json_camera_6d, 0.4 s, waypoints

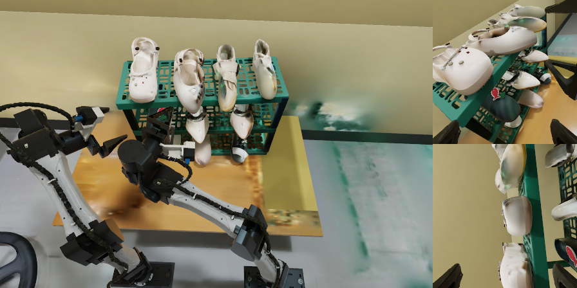R -130 -66 704, 40 -77 50, -11 51 86, 93. L -289 -57 701, 71 -43 56, 57 81 -11, 93. Camera 998, 2 -55 -83
{"right": {"position": [-0.130, -0.066, 0.704], "rotation": [0.910, 0.397, -0.122, -0.107, 0.507, 0.855], "gripper": 0.093}, "left": {"position": [-0.289, -0.057, 0.701], "rotation": [0.408, -0.400, -0.820, 0.574, 0.811, -0.110], "gripper": 0.093}}

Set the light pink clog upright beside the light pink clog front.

{"right": {"position": [-0.135, -0.057, 0.718], "rotation": [0.916, 0.316, -0.247, 0.026, 0.568, 0.823], "gripper": 0.093}, "left": {"position": [-0.289, -0.057, 0.701], "rotation": [0.413, -0.400, -0.818, 0.577, 0.810, -0.105], "gripper": 0.093}}
